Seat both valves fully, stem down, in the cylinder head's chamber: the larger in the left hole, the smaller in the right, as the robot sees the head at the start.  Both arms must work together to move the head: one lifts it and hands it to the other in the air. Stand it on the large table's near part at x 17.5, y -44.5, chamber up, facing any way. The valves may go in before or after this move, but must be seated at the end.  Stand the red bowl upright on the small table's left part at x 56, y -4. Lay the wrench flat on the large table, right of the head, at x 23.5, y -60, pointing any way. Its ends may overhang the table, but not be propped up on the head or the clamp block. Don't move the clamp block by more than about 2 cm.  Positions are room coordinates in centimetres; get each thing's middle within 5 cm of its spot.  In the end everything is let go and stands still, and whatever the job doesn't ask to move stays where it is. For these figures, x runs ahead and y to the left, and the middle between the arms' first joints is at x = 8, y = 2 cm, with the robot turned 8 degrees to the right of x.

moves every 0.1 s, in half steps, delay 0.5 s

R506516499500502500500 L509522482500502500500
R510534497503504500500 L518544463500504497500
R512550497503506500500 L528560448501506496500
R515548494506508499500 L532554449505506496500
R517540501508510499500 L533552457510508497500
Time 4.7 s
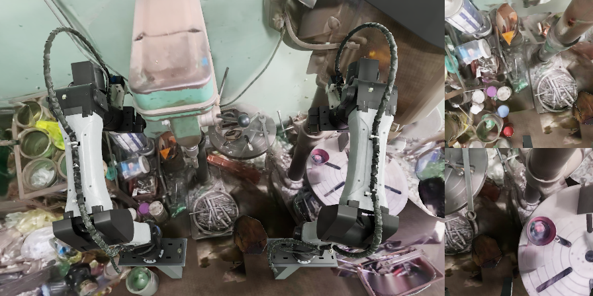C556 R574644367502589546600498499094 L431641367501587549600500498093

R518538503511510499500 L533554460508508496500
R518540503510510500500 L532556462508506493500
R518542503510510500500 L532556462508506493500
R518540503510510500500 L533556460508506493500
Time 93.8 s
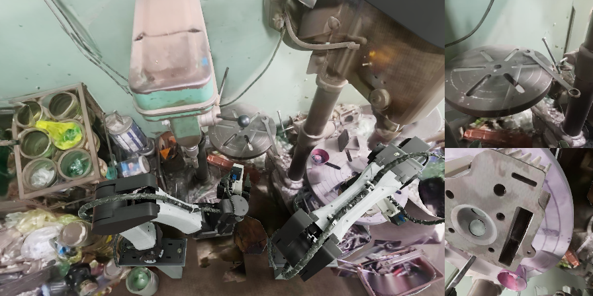C556 R594670331518594529419531450087 L512684352527518595596502472050

R506550512471470462500
R512550514471468462500
R515552517468464463500
R517552521465460463500
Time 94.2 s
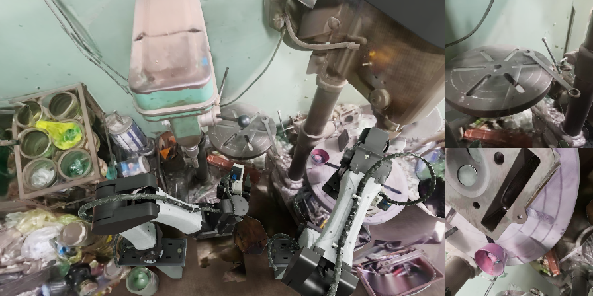C556 R585672337523592532439540432092 L512684352527518595596502472050

R516554522467456461500
R516552522467454461500
R514552521467452461500
R514546521469450461500
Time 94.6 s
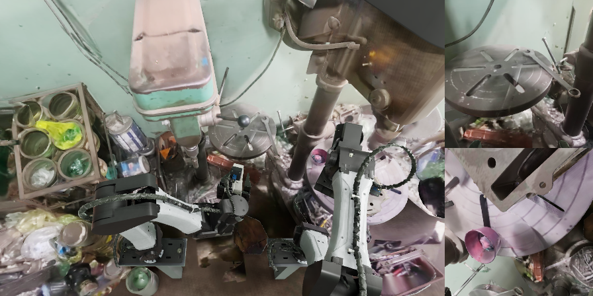C556 R582674343528590534458543420092 L512684352527518595596502472050

R515544519469450461500
R515544517471448460500
R516542512469448458500
R515538509469448458500
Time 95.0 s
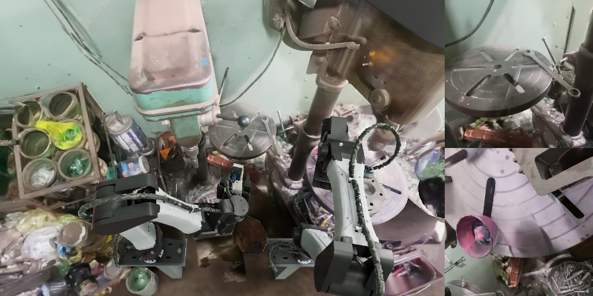C556 R580678350529590533482538409092 L512684352527518595596502472050

R517534508469448461500
R518530506469448461500
R518526506472446461500
R515522509472446461500
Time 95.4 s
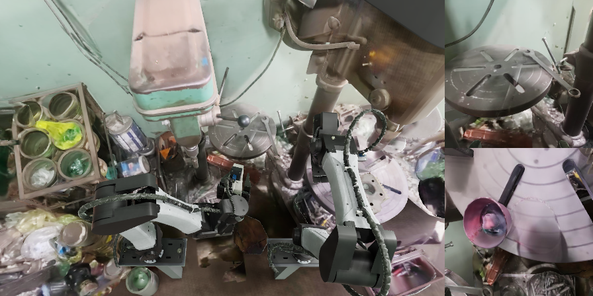C556 R579680357530589535510534406092 L512684352527518595596502472050

R514520511475448463500
R514520508477454464500
R515518507480460467500
R514518505479462468500
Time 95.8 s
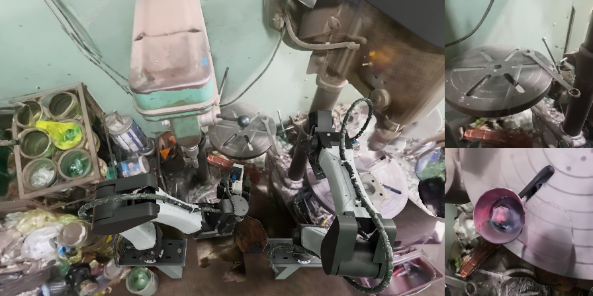C556 R578681361530588536537524410092 L512684352527518595596502472050

R514518508480464470500
R512520507480464470500
R513522500482474474500
R514522495484482478500
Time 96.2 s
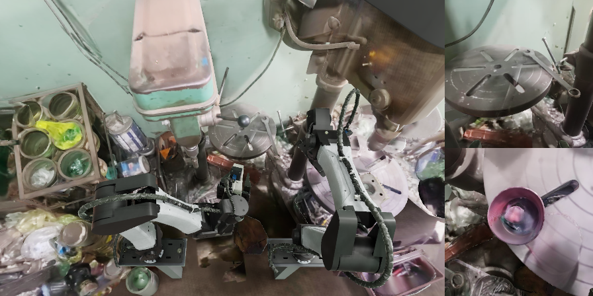C556 R577681364530587539559515421092 L512684352527518595596502472050

R516522492486492482500
R516522489489496484500
R516522489489498484500
R517524488489498484500
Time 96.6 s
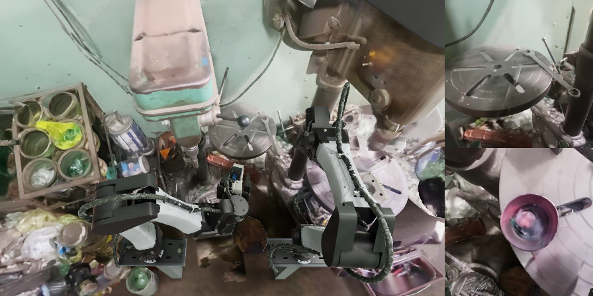C556 R577681367529587540572508431092 L512684352527518595596502472050

R517524488488500486500
R517524488490500487500
R515524487490500487500
R515524487490500487500
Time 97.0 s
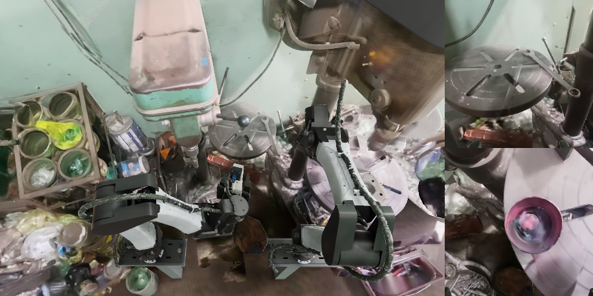C556 R577680367529587540575506434092 L512684352527518595596502472050

R515524487489500484500
R518524486489502484500
R518524486489502484500
R518524486491502485500
R518524486489502484500
R518524486489502484500
R517524485488502486500
R517524485488502486500
R518524486489502484500
R517524485488502486500
R517524485488502486500
R517524485488502486500
R517526485488502486500
R517526485488502486500
R517524485490502487500
R517522485490502487500
R517522485490500487500
R526528492494502485500
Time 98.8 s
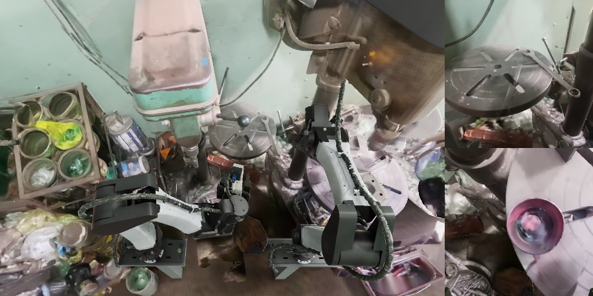C556 R576680367529587541575506434092 L512684352527518595596501472050

R536534500497502485500
R545556510495502486500
R552578515493502487500
R547588518491500488500
R540586521493498489500
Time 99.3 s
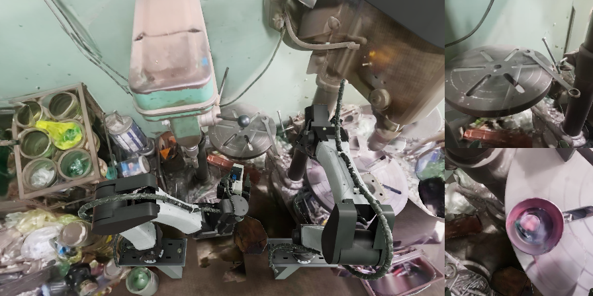C556 R576681368529587541575505435092 L512684352527518595596501472050

R534572519496498489500
R532562517497500490500
R529558512496500492500
R528558506496500492500
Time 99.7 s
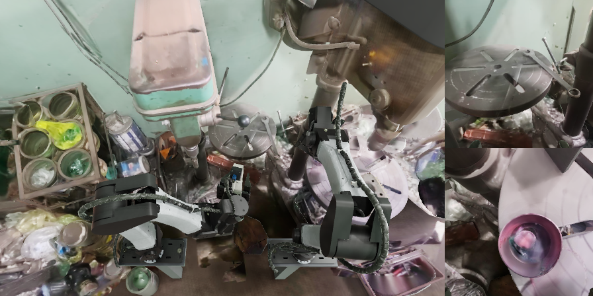C556 R582688371532586540575503433092 L512684352527518595596501472050

R521548496493500492464
R515538487493500492464
R511530483493500492481
R512528479492502491495
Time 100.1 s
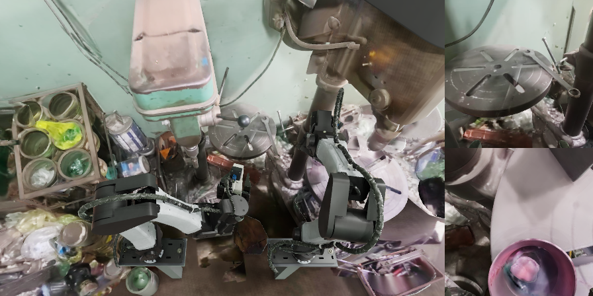C556 R585695376532586541575504434092 L512684352527518595596501472050

R511530476491502493495
R511530476491502493495
R503494480491502493505
R495460484489502491500
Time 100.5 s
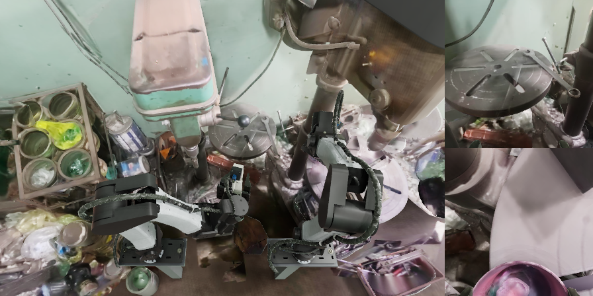C556 R587697379532585542575505435062 L513684352527518595596501472050

R489426489491502493500
R485402493495504491500
R495436481492506491500
R504482465487508490500
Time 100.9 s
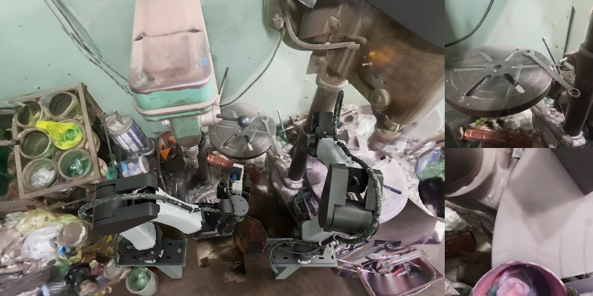C556 R586697378532585542576505435062 L513684352527518595596501472050

R512518459482508491500
R514526463485508491500
R514520473487506490500
R516518477490506490500
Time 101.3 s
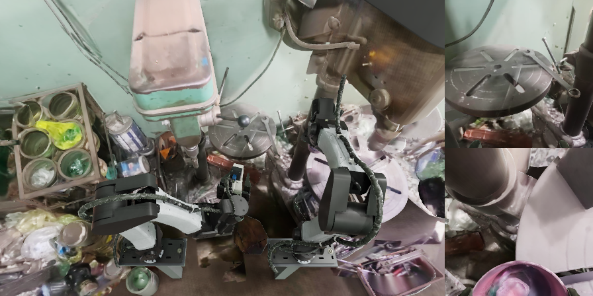C556 R583681383530583546577507437062 L513684352527518595596501472050

R514516478493506489500
R515516481493506489500
R515516481493506489500
R515516481493506489500
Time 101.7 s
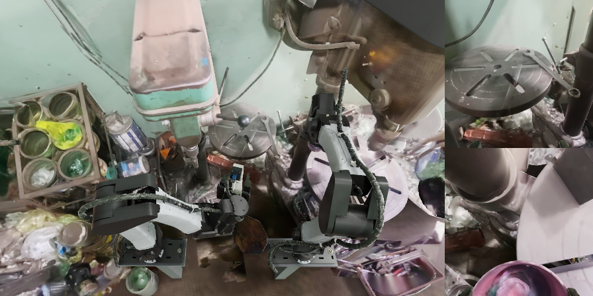C556 R582681380530585542577505436062 L513684352527518595596501472050

R515516481493506489500
R515516481493506489500
R512516481493506489500
R508512486495504494500
R506506492
R504502495
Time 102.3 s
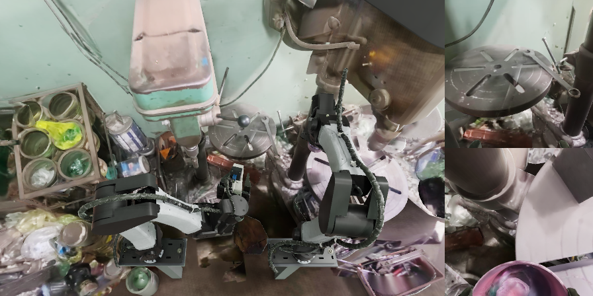C556 R583681380531586542576504436062 L513684352527518595596501472050

R504502495
R504502495
R504502495
R504502495
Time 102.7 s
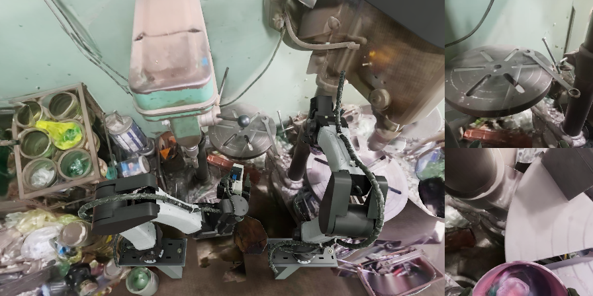C556 R584683378534586539575500434062 L513684352527518595596501472050

R502502494
R502502494
R502502497
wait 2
R474502510500484500500
R448504525500468500500
R422506538500452500500
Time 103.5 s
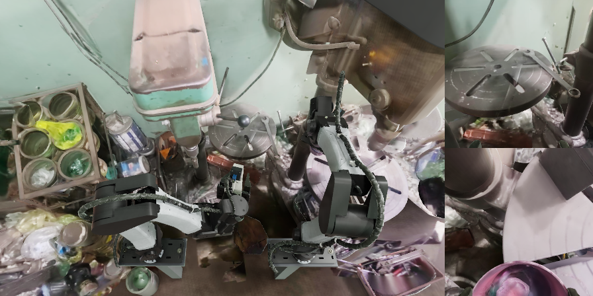C556 R584683378535586539575499434062 L513684352527518595596501472050

R410508547502444501500
R409510549502442501500
R408514550499442502500
R407516552499440502500
R404512555499438502500
R405502561503438502500
R401494565505438504500
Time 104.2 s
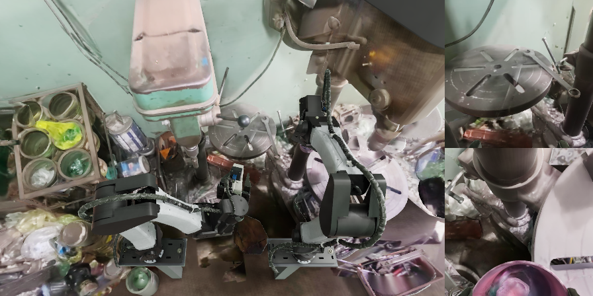C556 R572683383526585546588499453062 L513684352527518595596501472050

R400494564506438505500
R399496561506436505500
R399498558505436504500
R398498557505436504500
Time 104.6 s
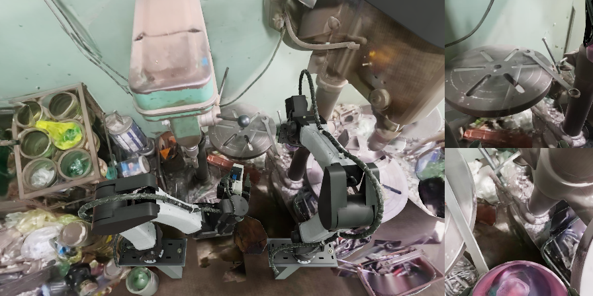C556 R559687388513587548598497479062 L513684352527518595596501472050

R395498558505436504500
R396500556504436505500
R423500541504452505500
R422502538504452505500
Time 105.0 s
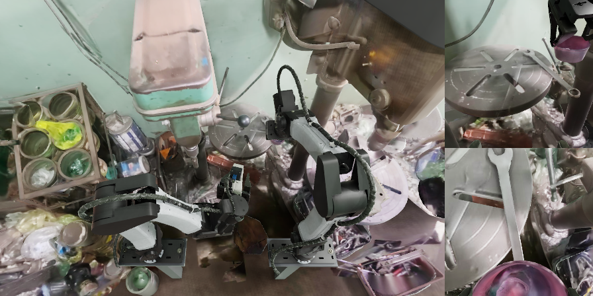C556 R546688395499587550600498506062 L513684352527518595596501472050

R418506538504448505500
R427504535504456505500
R420508534501452506500
R416510534499450504500
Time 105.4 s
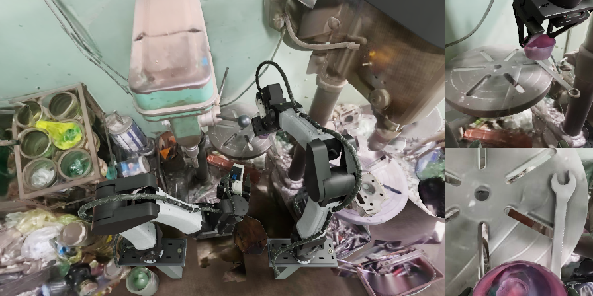C556 R533689403486587548595498532062 L513684352527518595596501472050

R428506530499456504500
R422512528498452506500
R419518523496448505500
R429516523496456505500
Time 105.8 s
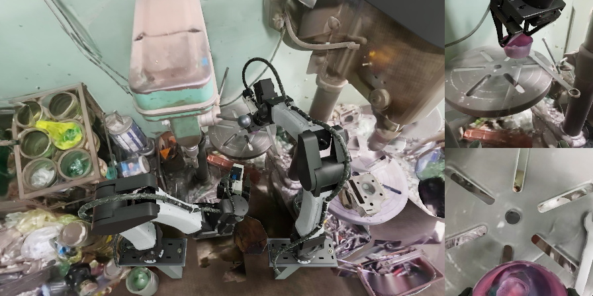C556 R525690408477586545587498549062 L513684352527518595596501472050

R423522521495454506500
R419526516494450505500
R420542519495454506500
R424562510494460505500
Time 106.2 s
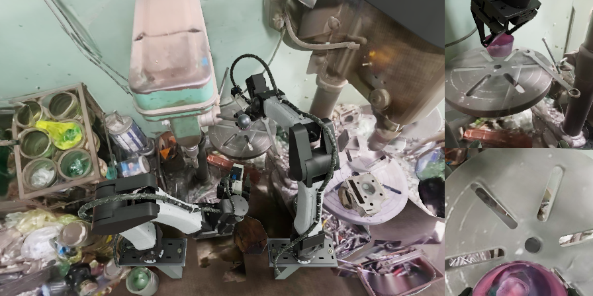C556 R514690416468586540575497566062 L513684352527518595596501472050

R439580493492472504500
R451584492494480505500
R462570496497486508500
R470562500498488509500
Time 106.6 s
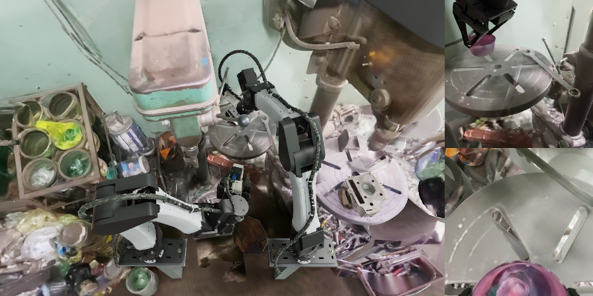C556 R505692421462585535563496578062 L513684352527518595596501472050

R476556499499490507500
R477554497499490507500
R481548495498492506521
R483548492496492505521
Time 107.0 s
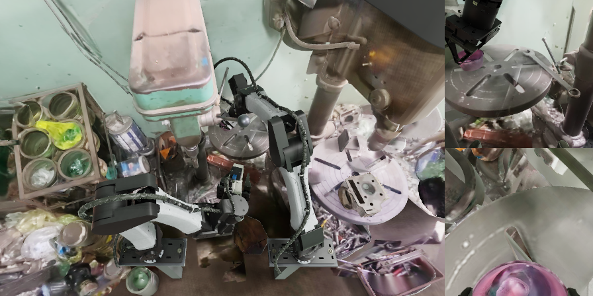C556 R499703420460587529556498583062 L513684352527518595596501472050

R485544491493492502514
R485534491495492504500
R483526492495492504500
R483524492495492504500
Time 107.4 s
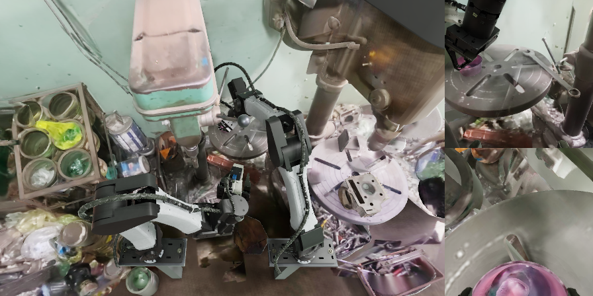C556 R498706421458585531556497583069 L513684352527518595596501472050

R490494490495492504500
R496460489495492504500
R509440489496498505500
R520422490498502506500
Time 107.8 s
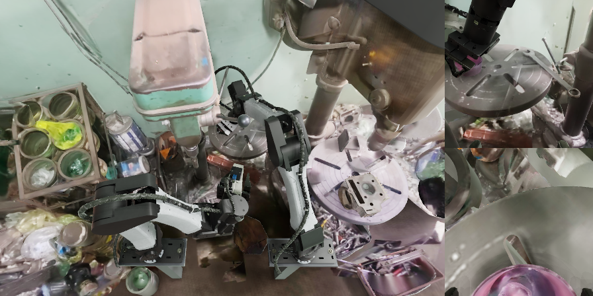C556 R498708421458586530556498583082 L513684352527518595596501472050

R542432485501514506492
R565446485502528507492
R583472481502538507488
R589492486502544507492
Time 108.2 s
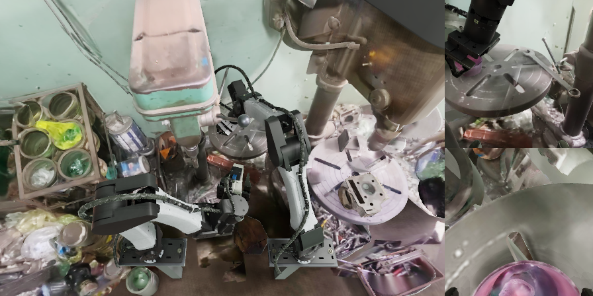C556 R499706420459587528555499583082 L513684352527518595596501472050

R560496498505534506495
R558494504507536508492
R561488507509538507492
R549486502509532507500
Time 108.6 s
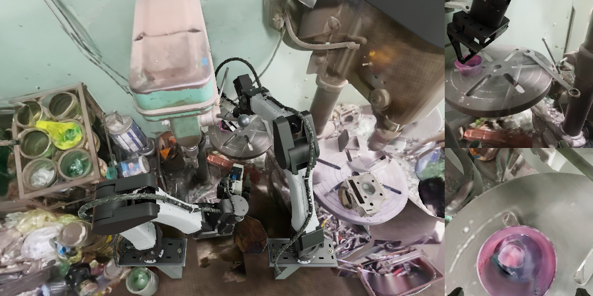C556 R508699416462587533564499577072 L513684352527518595596501472050

R560486504509536507492
R568488504511540509493
R554490502509532507500
R558490504508534506492
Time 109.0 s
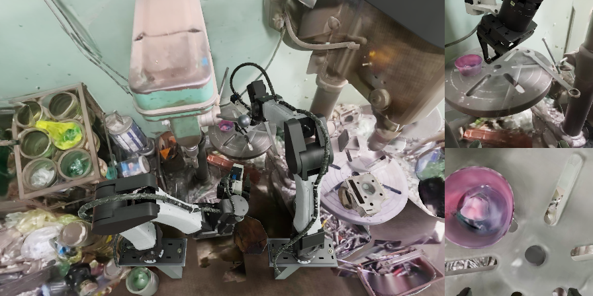C556 R520701414469587539578499563060 L513684352527518595596501472050

R552488508509532507492
R552490502508530506495
R539490502508522506500
R531488506508518506493
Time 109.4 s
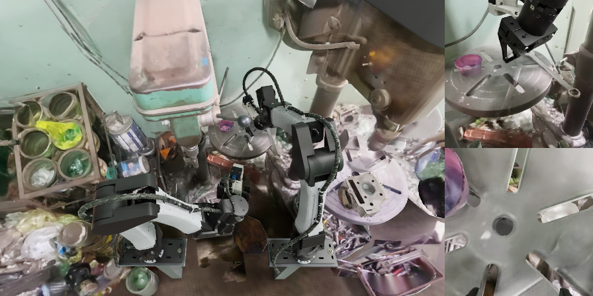C556 R531702411477586545588499547053 L513684352527518595596501472050

R525490507508516506493
R528490504506516505495
R525490504506514505500
R520490503506512505500
